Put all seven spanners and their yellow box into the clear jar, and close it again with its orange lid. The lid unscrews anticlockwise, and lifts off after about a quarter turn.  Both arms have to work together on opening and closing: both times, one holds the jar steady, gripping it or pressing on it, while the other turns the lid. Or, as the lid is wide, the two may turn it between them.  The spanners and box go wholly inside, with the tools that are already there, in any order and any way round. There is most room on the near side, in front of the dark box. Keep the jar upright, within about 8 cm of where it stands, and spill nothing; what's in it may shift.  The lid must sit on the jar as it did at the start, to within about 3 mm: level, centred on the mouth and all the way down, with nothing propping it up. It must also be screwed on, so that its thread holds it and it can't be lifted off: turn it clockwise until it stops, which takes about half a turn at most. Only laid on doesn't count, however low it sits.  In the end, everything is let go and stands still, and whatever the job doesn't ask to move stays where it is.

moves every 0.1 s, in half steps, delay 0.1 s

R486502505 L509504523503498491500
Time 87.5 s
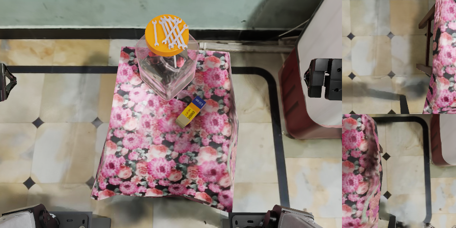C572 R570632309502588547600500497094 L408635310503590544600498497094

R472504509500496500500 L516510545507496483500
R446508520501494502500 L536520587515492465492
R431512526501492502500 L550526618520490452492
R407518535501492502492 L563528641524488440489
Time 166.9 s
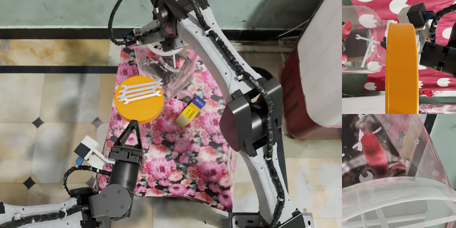C572 R492680362490593535473464589023 L474666298515503599502400503020

R497528495495498493500
R498528497495498493500
R497528495495498493500
R497528495495498493500
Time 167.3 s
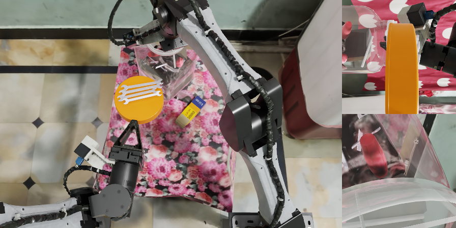C572 R492680362490593535473464589020 L474666298515503599502400503020

R498524497495500493500
R501514497
R505506497
R505502494
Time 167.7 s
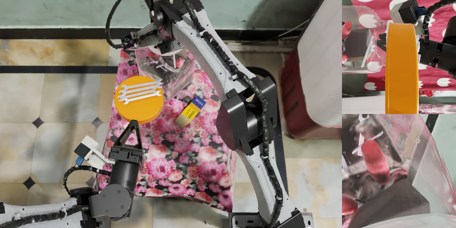C572 R491683362492593535472464589020 L474666298515503599502400503020

R504502495
R504502495
R504502495
R504502495
R504502495
R504502495
R504502495
R504502495
R504502495
R502502496
R504488492496504508500
R505474489496508515500
R512446489495514525500 L500500500503500501490
R513418486495518535500
R520386494501520543500 L500502500506500501490
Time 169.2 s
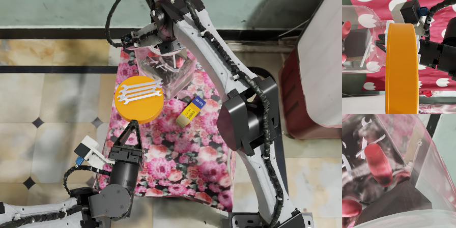C572 R491681360488594531477467591019 L474665298515502599500400502020

R523362506509524548500 L500506500
R520340511517524556500 L499508498505500504490
R507330510522524563500 L496506498505500504490
R492344481517520571494 L496508498505500504490
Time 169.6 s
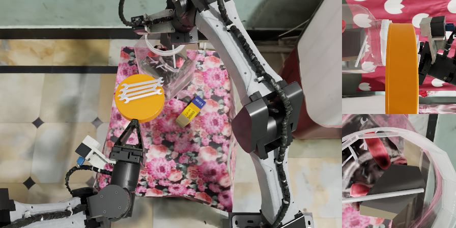C572 R498666359475591532496466594019 L475665299515500599499400500020

R481358462513518576494 L496508498505500504490
R474390423503514578491 L496506498
R466404405498512582494 L497506499
R464422388494510579500
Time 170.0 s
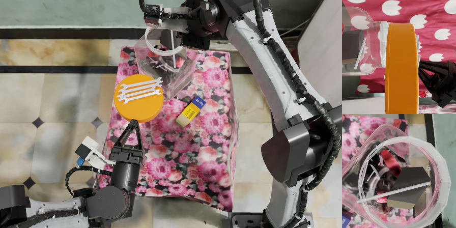C572 R499657344454584529516475596006 L474665298514498599500400498020

R465428386494508579500 L502504499
R468434401497506573495 L502506499
R470436411498506567495 L502506499
R473440433503504557500 L502504499
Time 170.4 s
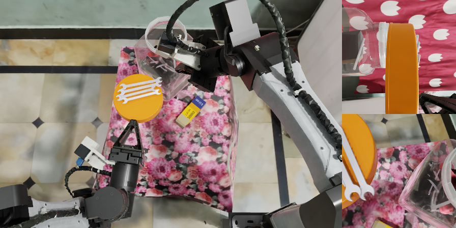C572 R498656321434572522527495596000 L474665298514497599501400497020

R477446443504504548500
R482450459509502538500
R487456470510500529500
R486456490516498523500
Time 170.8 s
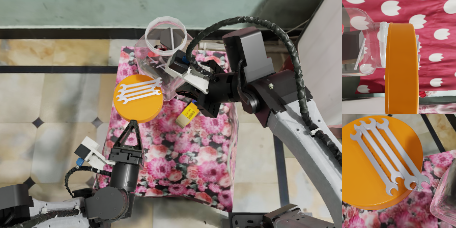C572 R498656311426564521532506595000 L474665298514498599501400497020

R485456503518496519500
R485456510519496516500
R486456512520496515500
R486458512519496514500
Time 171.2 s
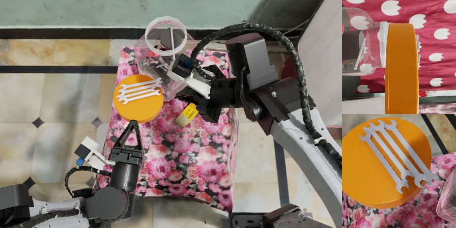C572 R498656310425562521532507594000 L474666298514498599501400497020

R486458512519496514500
R488462511518496512500
R490470510514498510500
R494480509510498508500
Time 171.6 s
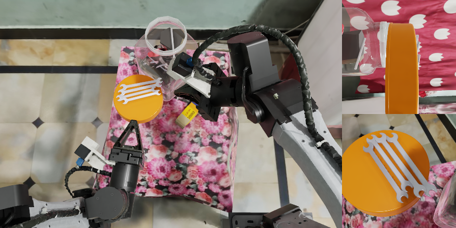C572 R497652310421557523530503595000 L474666298514498599501400497020

R497492507505500504500
hold
hold
hold
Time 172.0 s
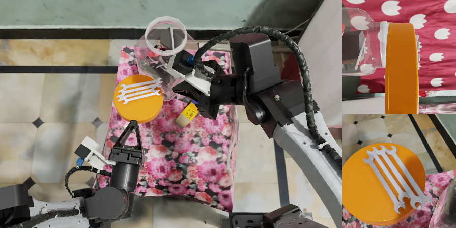C572 R496650311420555524530501595000 L474666298514498599501400498020

hold
R480502514509502503500
R458500527520504511500
R448514526516504509500
R445522523509502503500
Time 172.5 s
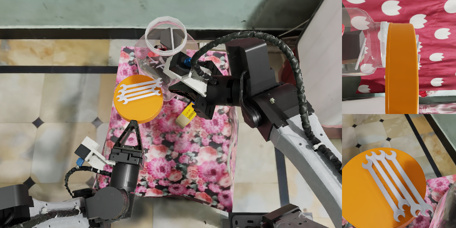C572 R492652312418551526529498596000 L474666298514498599501400498020

R458526524
R472534519501502497500
R485536513
R492534510
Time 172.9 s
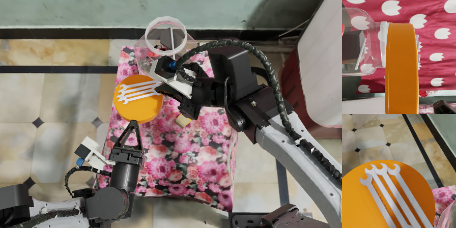C572 R486655313418550526528497596000 L474666298514498599501400498020

R496532508
R496528508
R496524508
R496524508499502496500
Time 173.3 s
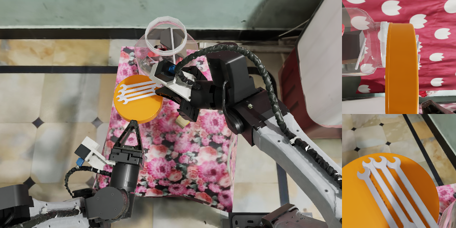C572 R486658313418550526529497596000 L474666298514498599501400498020

R497524507
R497526507
R498524504
R498520504
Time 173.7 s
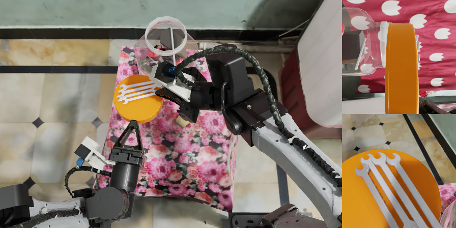C572 R487660313418551526529498596000 L474666298514498599501400498019

R497516502
R497514499498502497500
R497514495
R497512492
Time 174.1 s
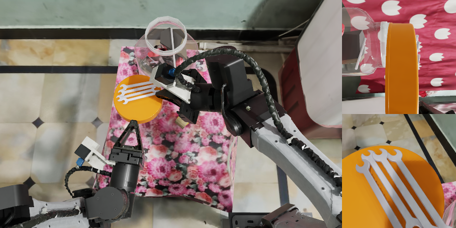C572 R486661312418551526529498596000 L474666298514498599501400498020

R496512488
R497506485
R499504484
R500504486
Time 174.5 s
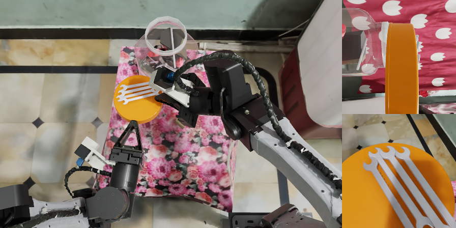C572 R486662310418551525528499596000 L474666298514498599502400498020

R500504490
R500506493
R501502494499502496500
R502498496498502494500
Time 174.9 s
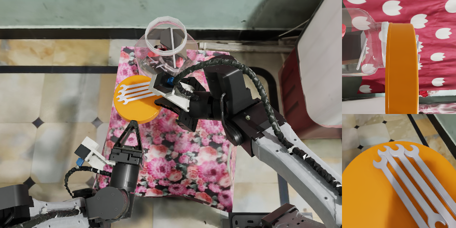C572 R486662308418551525528499596000 L474666298514498599502400498020

R502492499498502494500
R502486499498502494500
R499480503499502496529
R499476506502502496529
